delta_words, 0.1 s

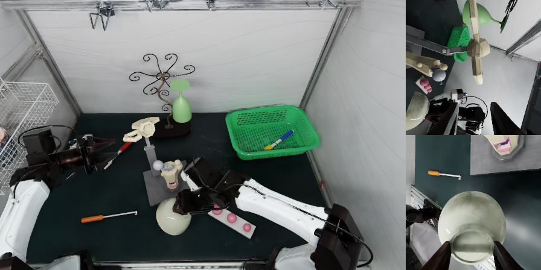R -63 713 305, -59 81 6, 78 54 31, 53. L -281 577 439, 83 22 51, 2 -93 36, 44. Camera 878, 0 76 65, 100 0 0

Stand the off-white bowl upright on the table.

R left 8 up 34 away 1 tipnear 1 ccw 1 tipleft 14 close 41 L right 29 up 2 near 29 tipaway 10 cw 5 tipleft 2 open 1
